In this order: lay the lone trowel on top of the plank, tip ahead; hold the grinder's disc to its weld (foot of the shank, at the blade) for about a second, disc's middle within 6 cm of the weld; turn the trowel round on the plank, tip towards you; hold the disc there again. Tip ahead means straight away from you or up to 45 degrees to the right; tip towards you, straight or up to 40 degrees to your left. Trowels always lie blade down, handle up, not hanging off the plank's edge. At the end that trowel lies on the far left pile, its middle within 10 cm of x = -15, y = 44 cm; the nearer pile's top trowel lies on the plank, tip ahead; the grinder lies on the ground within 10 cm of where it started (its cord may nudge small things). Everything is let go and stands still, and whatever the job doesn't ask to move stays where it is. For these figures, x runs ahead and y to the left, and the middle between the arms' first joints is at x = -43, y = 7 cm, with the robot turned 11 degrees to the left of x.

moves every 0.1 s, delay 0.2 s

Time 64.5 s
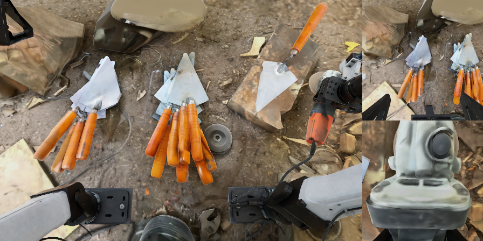C573 R605644310507599513593498462058 L429566307500590544600499502095

R519483529513497490490
R518483528512497490490
R518483528512497491490
R517483527512497491490
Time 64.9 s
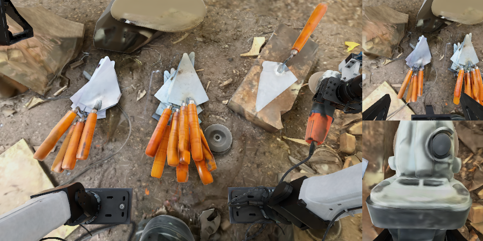C573 R605645310508599514593498462058 L429566307500590544600499502095

R516484524511498492490
R514485522510499493490
R512486518508499494490
R510487515507500495490
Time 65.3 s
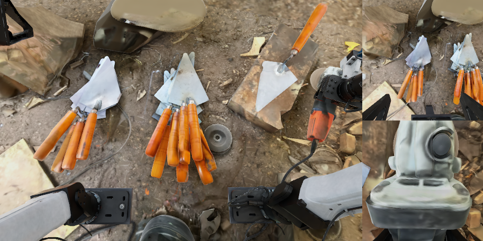C573 R606644313511598518593496464058 L429566307500590544600499502095

R508488512506500496490
R507489510505500497490
R505490508504500498490
R504490506503500498490
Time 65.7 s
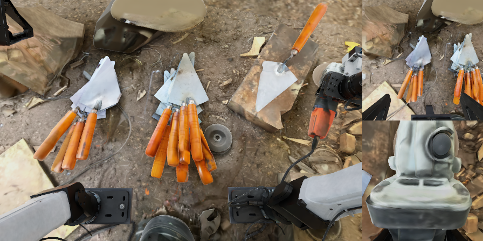C573 R608644315513597521593495465058 L429566307500590544600499502095

R503492505
R502495503
R501498502
hold
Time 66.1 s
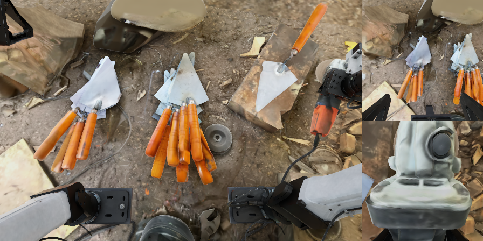C573 R609642317515596524593494465058 L429566307500590544600499502095

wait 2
R500506499
R500510499
R500521499
R499531498
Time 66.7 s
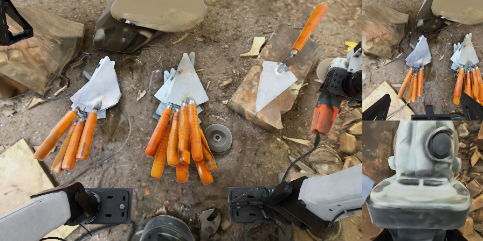C573 R609641317515596524593494465058 L429566307500590544600499502095

R498542496
R495553492497500502490
R492558488495500503490
R491557485494500504490
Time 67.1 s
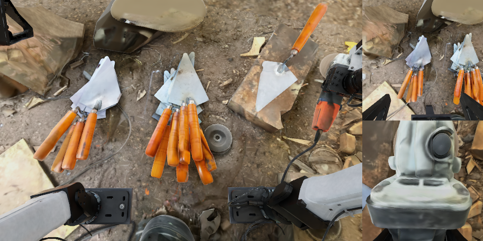C573 R611642320519594529593493464058 L429566307500590544600499502095

R491551486494500503490
R493547488496500502490
R494541489497500502490
R493537489496500502490
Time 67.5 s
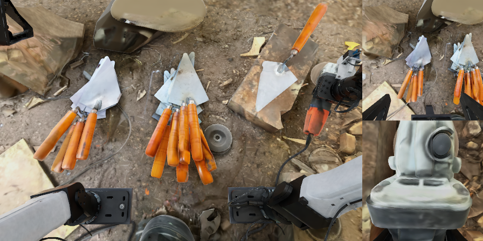C573 R611653319517595527593493464058 L429566307500590544600499502095

R492532487496500503490
R491529486495501503490
R491526485495500503523
R491526485495501503523
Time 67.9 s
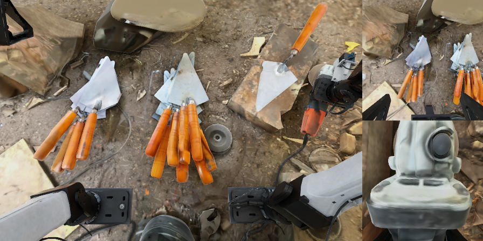C573 R611657320518594528593493464058 L429566307500590544600499502095

R490526484495501503521
R478540467487501509500
R469553454481501513500
R469552455480500513500
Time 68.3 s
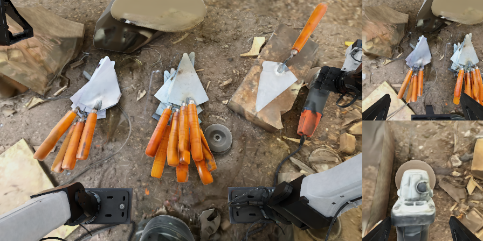C573 R617650328527587541592489463080 L429566307500590544600499502095

R473537460482500512500
R480515470486500509500
R488481479491501506500
R493456485495501503500
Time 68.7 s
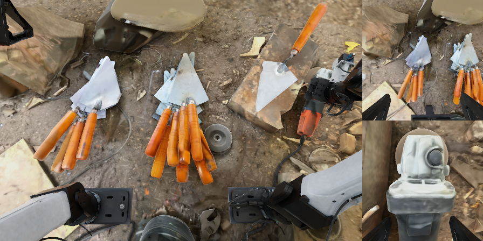C573 R612659321520593531593492464080 L429566307500590544600499502095

R496433488497501501500
R498422491
R491431495497503499500
R482444497495506498500
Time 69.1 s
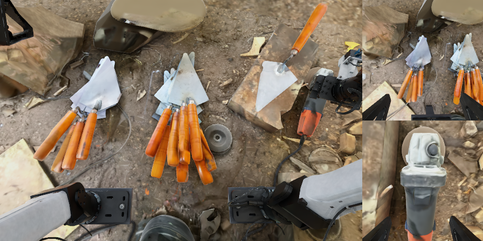C573 R610646318518594529593493464080 L429566307500590544600499502095

R468465508493512494495
R460477521493518488495
R459483531494524482493
R465484535496529478495
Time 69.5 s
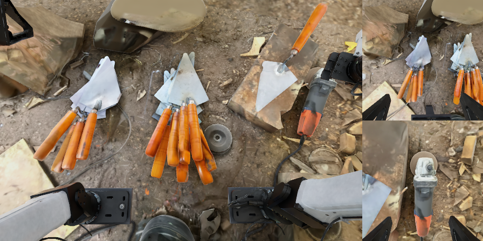C573 R604628324525592530592487462077 L429566307500590544600499502095

R472489535494532475493
R475492531492533474495
R480496525489529473495
R485499519486525473500
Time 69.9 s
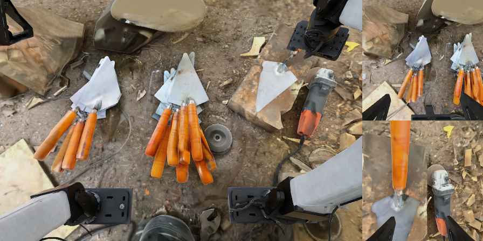C573 R586623343546586523580471448068 L429566307500590544600499502095

R495507508481519474500
R501513502478513475500
R507511491478509479500
R508506485479505482500
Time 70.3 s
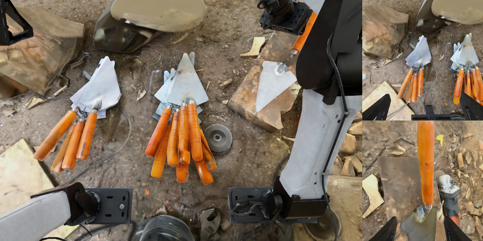C573 R577626360565576508561454436065 L429566307500590544600499502095

R509496480483503487500
R509491481487502490500
R508491482490501492500
R508493486492501493500
